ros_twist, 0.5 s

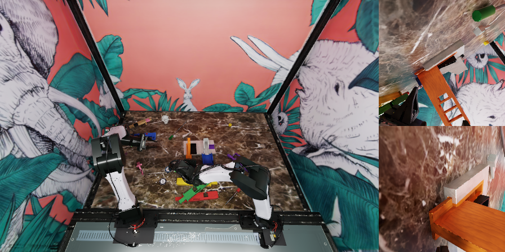R 292 52 40, 79 6 -61, 61 -4 79, 0. L 375 259 99, 18 -85 -49, 84 -13 53, 29. Camera -129 56 874, 64 -1 -77, 1 -100 1

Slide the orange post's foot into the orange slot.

right_twist: {linear: {x: 0.000, y: 0.004, z: -0.006}, angular: {x: -0.04, y: 0.00, z: 0.03}}
right_gripper: {position: 0.000}
left_twist: {linear: {x: -0.001, y: 0.000, z: 0.000}, angular: {x: 0.00, y: 0.01, z: 0.01}}
left_gripper: {position: 0.029}
